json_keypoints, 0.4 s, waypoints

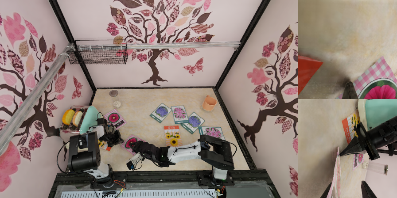R 162 172 88, 45 75 -49, 36 35 87, 41. L 233 257 13, 13 -54 -83, 39 -74 54, 0. Camera -129 73 881, 65 -1 -76, -2 -100 -1
{"right": {"points": [108.2, 82.8, 146.9, 151.4, 161.5, 61.7, 173.1, 183.1, 114.4]}, "left": {"points": [217.6, 321.9, 112.7, 237.2, 249.9, 18.2, 229.4, 264.7, 7.4]}}

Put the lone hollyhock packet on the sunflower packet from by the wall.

{"right": {"points": [103.6, 78.8, 149.0, 145.2, 159.0, 64.4, 166.8, 179.9, 116.0]}, "left": {"points": [217.6, 321.9, 112.7, 237.3, 249.8, 18.3, 229.3, 264.8, 7.3]}}
